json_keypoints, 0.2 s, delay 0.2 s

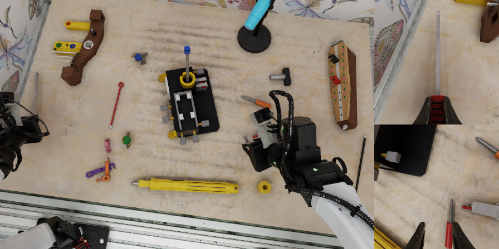R 304 -153 68, 34 43 -84, 50 -84 -22, 34. L 304 481 44, 67 16 -72, 23 -97 0, 15. Camera 159 1 764, 25 4 -97, 13 -99 -1
{"right": {"points": [262.9, -204.6, 168.4, 290.5, -130.8, 73.9, 317.7, -176.1, 61.9]}, "left": {"points": [223.3, 461.4, 130.9, 307.9, 463.3, 44.0, 299.6, 497.7, 43.9]}}

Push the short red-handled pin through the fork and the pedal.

{"right": {"points": [225.1, -214.1, 170.0, 262.5, -156.6, 67.8, 289.0, -204.4, 65.2]}, "left": {"points": [223.3, 461.4, 130.9, 306.1, 470.8, 44.0, 301.4, 490.2, 43.9]}}
